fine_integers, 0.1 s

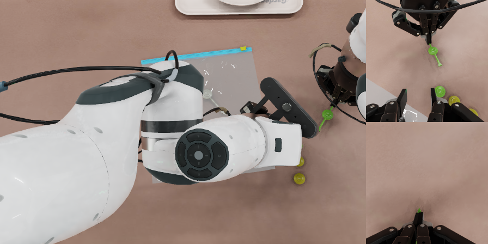R 367 -296 28, -3 -2 -100, -54 -84 4, 2. L 290 -172 63, 40 -49 -78, -78 -62 -1, 40. Camera -1 0 865, 35 3 -94, 3 -100 -2
36725,-29620,2848,29858,-8727,-348,201,28981,-17213,6329,24505,-11936,8727,3974

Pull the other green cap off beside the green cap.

37413,-29349,4543,28268,-13718,22,10,31412,-21846,5352,24317,-11573,9062,3938
